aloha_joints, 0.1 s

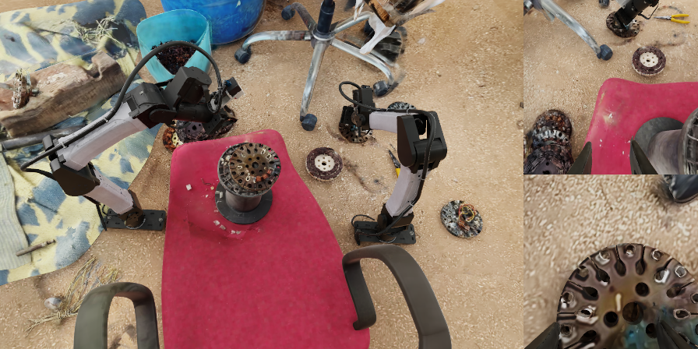R joints 14 110 61 -4 15 17, 457 -353 45, 63 -11 -77, -15 -99 2, 75. L joints -57 84 97 -56 0 5, 218 90 340, 41 -61 -68, -86 -50 -7, 29. Camera -294 -22 1043, 43 2 -90, 5 -100 0
[-1.000, 1.474, 1.691, -0.978, -0.004, 0.087, 0.32, 0.238, 1.923, 1.064, -0.070, 0.266, 0.296, 0.81]

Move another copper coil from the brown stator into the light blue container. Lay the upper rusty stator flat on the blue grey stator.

[-1.240, 1.492, 1.796, -1.062, -0.109, -0.015, 0.31, 0.266, 1.926, 1.083, -0.055, 0.272, 0.267, 0.82]
